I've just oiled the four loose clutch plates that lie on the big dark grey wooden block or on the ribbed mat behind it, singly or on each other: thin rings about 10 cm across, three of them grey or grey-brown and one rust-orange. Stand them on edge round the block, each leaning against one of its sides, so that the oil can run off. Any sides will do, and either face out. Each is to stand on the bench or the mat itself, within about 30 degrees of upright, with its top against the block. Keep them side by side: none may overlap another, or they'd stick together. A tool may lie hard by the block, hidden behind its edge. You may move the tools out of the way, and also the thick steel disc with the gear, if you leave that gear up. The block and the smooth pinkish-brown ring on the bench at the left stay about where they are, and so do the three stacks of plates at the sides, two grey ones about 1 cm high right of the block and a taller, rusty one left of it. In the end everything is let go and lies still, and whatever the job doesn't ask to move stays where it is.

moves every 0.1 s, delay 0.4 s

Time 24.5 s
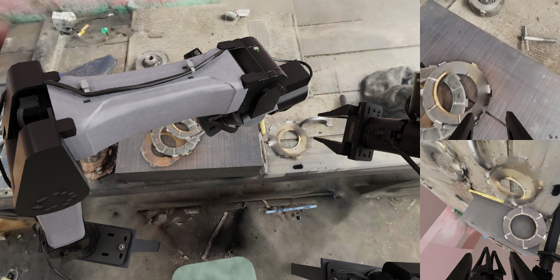C565 R552618308443565550482550415046 L496617320466580550581498558038

R500495501 L496499499
R500497500 L498500499
hold
hold
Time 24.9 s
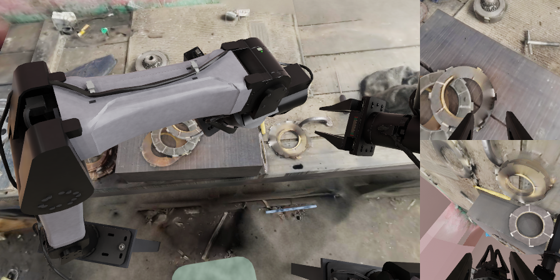C565 R552615310442562553482553417046 L494616320462577551581502558038

hold
hold
L497507506
L495513511
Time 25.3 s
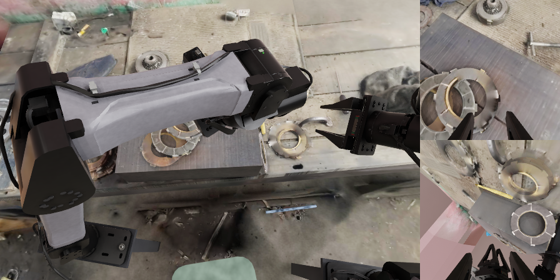C565 R552614310442561554482554418046 L493616319460576551581504558038

L493517514
L493518515
L495517513
L498516511
L500515508
L500513508
L499513507
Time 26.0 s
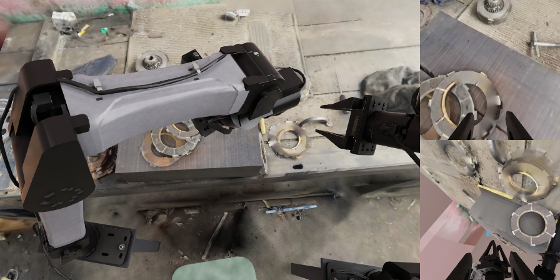C565 R552614310442561554482554418046 L491620322459576550581505559038

L499514507
L498514506
L499511506
L498510506
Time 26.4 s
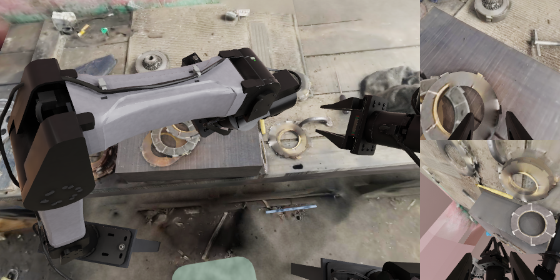C565 R552614310442561554482554418046 L491623322460576551581504558038

L498508506
L498508505
L497508505
L497508505
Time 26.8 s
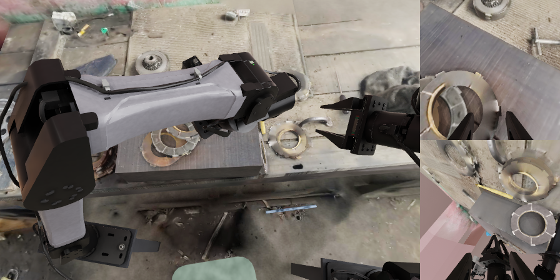C565 R552614310442561554482554418046 L491624322460576551581504558038

L498506505
L500503503
L501501501
hold
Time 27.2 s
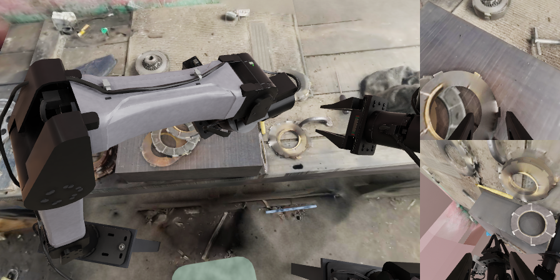C565 R552614310442561554482554418046 L490626323460576551581504558038

hold
hold
L500501499
L500503499
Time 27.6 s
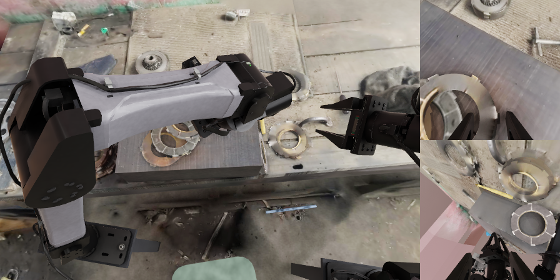C565 R552614310442561554482554418046 L491626324460576551581503558038

L500503499
L500503499
L500503499
L500503498
L500503498
L500503498
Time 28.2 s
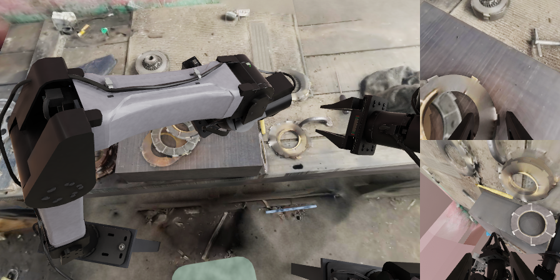C565 R552614310442561554482554418046 L490626324460576552581503558038

L500503498
L500503498
L500503498
L500503498
L500502498
L500502498
L500503498
L500502498498500499494
L500502498498500499494
L500502497498500500488
L498502497497500500488
L497502496497500501488
L498502496497500500488
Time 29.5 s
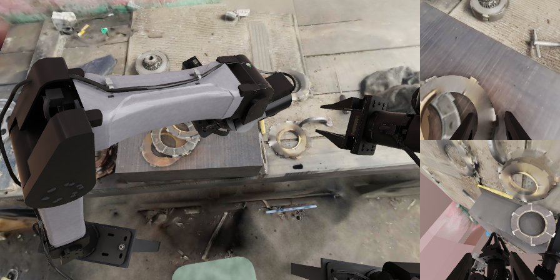C565 R552614310442561554482554418046 L491627325461575553582502558032

L498502496497500500488
L498502496497500500489
L498501496497500500494
L498502496497500500494
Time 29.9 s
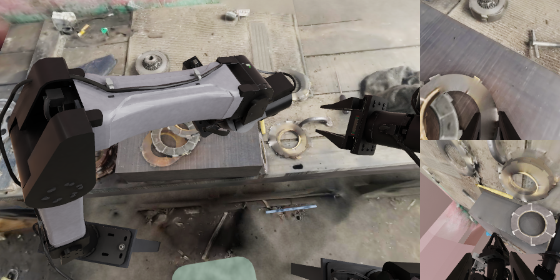C565 R552614310442561554482554418046 L491627325461575553582502558021

L498489496497500500494
L498476496498500500504
L498467496
L498459497
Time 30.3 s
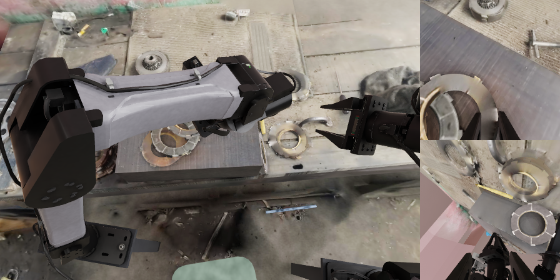C565 R552614310442561554482554418046 L491627325461575553582502558021

L499461501
L498468502
L497475501
L498477502
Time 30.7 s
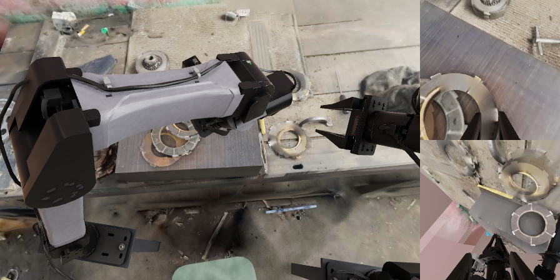C565 R552614310442561554482554418046 L491625323460577550582505558021

L499477503504500499500
L499478504504500499500
L499482503504500499500
L498487503503500499500
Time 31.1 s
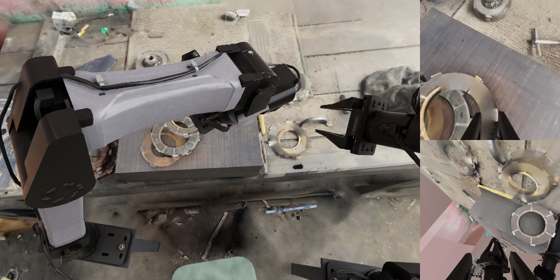C565 R552614310442561554482554418046 L490622323459577548582507557020

L498492503
L499496503
L500499503
L500500502
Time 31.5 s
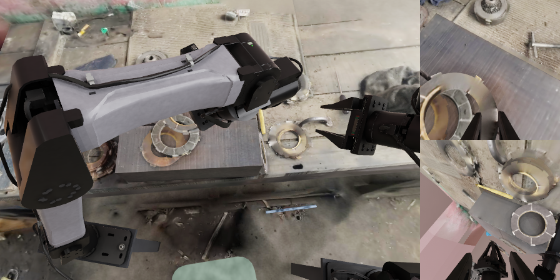C565 R552614310442561554482554418046 L491617323461578549582505558020

L501501502
hold
hold
hold
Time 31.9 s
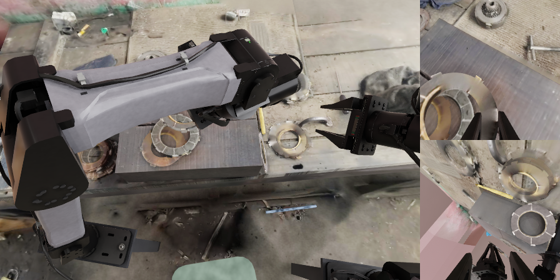C565 R552614310442561554482554418046 L490616323461577550582504558020

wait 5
L495500498499498497500
L489499496497496494500
L482497493496493490500
L478497489494492487500
L477498485492491484500
L477501483491490482500
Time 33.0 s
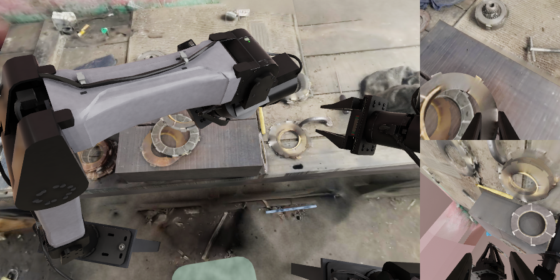C565 R552614310442561554482554418046 L489616324460577550581503558020

L475503481489489479500
L474504480489488477500
L475504479488487475500
L476504479488488474500
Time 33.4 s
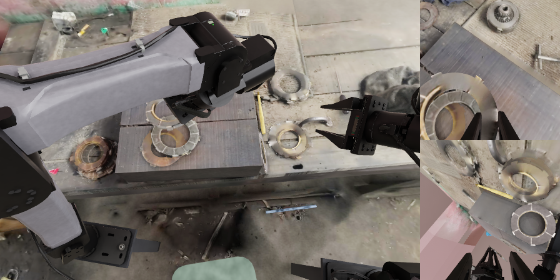C565 R552614310442561554482554418046 L481612323464581545576498565020

L479506479488489474500
L480507478488490473500
L481507478489491473500
L482507479489491472500
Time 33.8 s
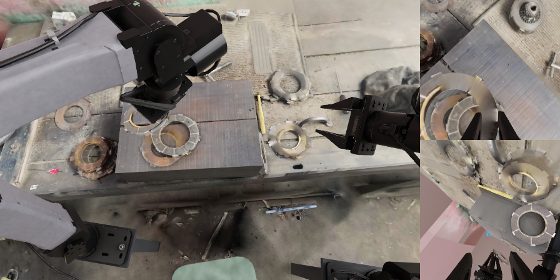C565 R552614310442561554482554418046 L467609319476591533563488577020

L483507479489491472500
L484508480490491472500
L487511481491492472500
L489512482492492472500
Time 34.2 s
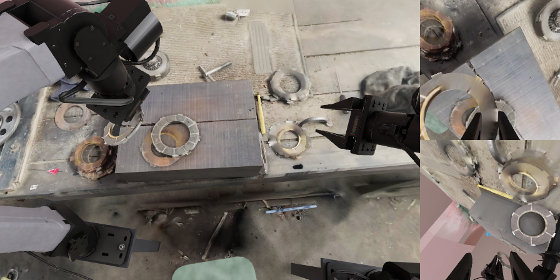C565 R552614310442561554482554418046 L455608315492597523545483588020

L495514485495493471500
L500516489498494469500
L507520494503497468500
L512521501508498467500
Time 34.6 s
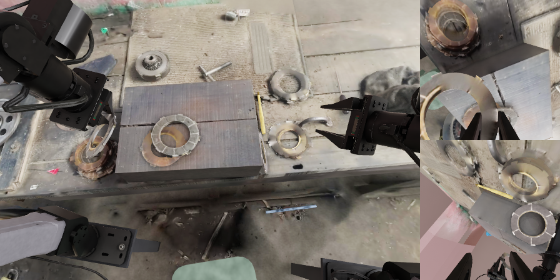C565 R552614310442561554482554418046 L442609311508598515525483595020

L517520507513500469500
L519518512517501470500
L519515514519502473500
L518514515520503476500
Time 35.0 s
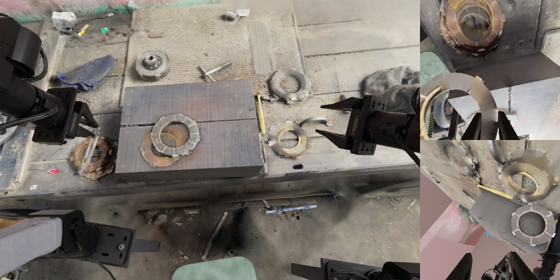C565 R552614310442561554482554418046 L436614306525596513509485598020

L517512514519503480500
L516509514518504483500
L515505513516504486500
L514500512513504488500
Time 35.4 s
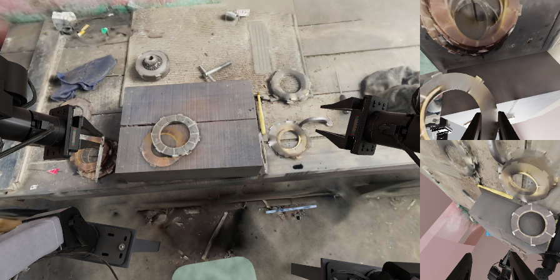C565 R552614310442561554482554418046 L437623306546586522498476597020

L513500509511504490500
L512501507509503490500
L512504505507503491500
L512505504506503491500
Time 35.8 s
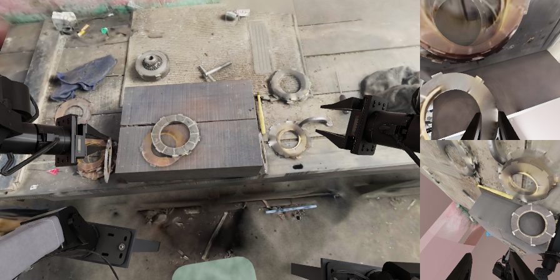C565 R552614310442561554482554418046 L437627307552580529496469595020

L512505505506503491500
L512505504505503491500
L512503503505503491500
L512500503505503491500
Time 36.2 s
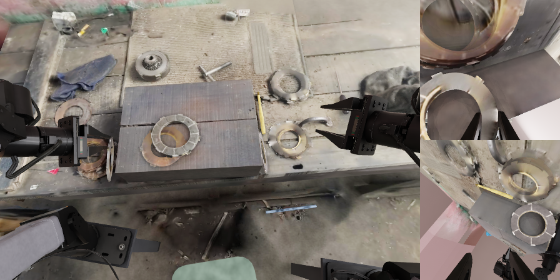C565 R552614310442561554482554418046 L437629308553579532496465594020

L512499503505503491500
L512498503504503491500
L512498502504503491500
L512498501503503492500
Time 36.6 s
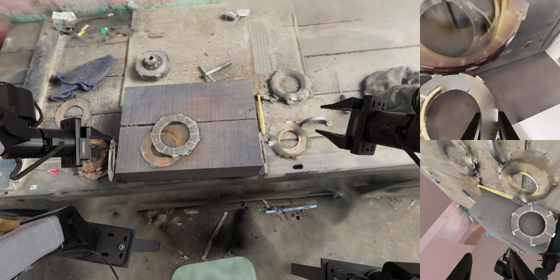C565 R552614310442561554482554418046 L437631308553578533496464593020

L509497502503502493500
L507496502502501495500
L505497501501501496500
L503498500
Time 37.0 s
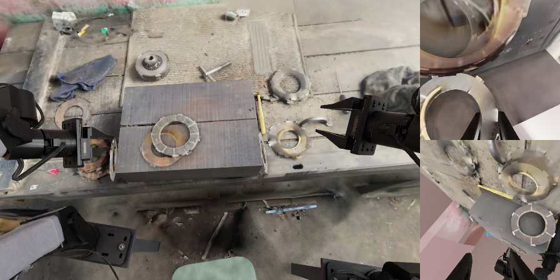C565 R552614310442561554482554418046 L438631309555576533496463593020

hold
hold
hold
hold
